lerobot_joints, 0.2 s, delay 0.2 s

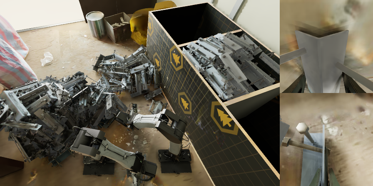R joints 61 101 54 -29 35 64, 243 18 32, 59 -9 -80, -13 -99 2, 13. L joints -108 89 45 -46 0 70, -71 6 13, 0 0 -100, -3 100 0, 62. Camera -166 0 964, 56 -2 -83, -2 -100 1
{"right_j1.pos": 61.5, "right_j2.pos": 101.3, "right_j3.pos": 54.0, "right_j4.pos": -28.5, "right_j5.pos": 34.5, "right_j6.pos": 64.1, "right_grip.pos": 14, "left_j1.pos": -107.7, "left_j2.pos": 89.4, "left_j3.pos": 45.4, "left_j4.pos": -46.1, "left_j5.pos": -0.1, "left_j6.pos": 70.5, "left_grip.pos": 67}

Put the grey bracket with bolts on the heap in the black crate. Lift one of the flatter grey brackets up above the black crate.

{"right_j1.pos": 61.5, "right_j2.pos": 101.3, "right_j3.pos": 54.0, "right_j4.pos": -28.1, "right_j5.pos": 34.5, "right_j6.pos": 64.1, "right_grip.pos": 0, "left_j1.pos": -107.2, "left_j2.pos": 90.2, "left_j3.pos": 44.5, "left_j4.pos": -45.1, "left_j5.pos": 0.1, "left_j6.pos": 71.0, "left_grip.pos": 16}
